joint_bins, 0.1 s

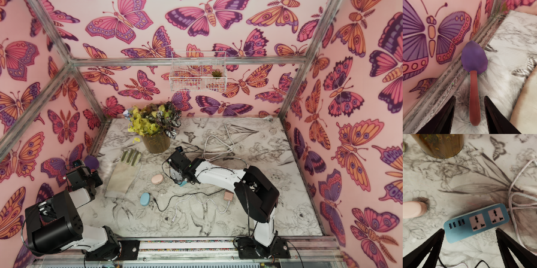R joints 53 107 76 -31 20 26, 315 17 82, 53 14 -84, 36 -93 7, 88. L joints 30 83 25 17 -2 0, 302 487 45, 65 41 -64, 53 -85 -1, 51. Camera -120 -58 888, 63 0 -77, -1 -100 -1

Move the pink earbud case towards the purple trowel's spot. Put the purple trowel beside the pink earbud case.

130 135 137 122 126 128 237 128 128 128 128 128 128 136
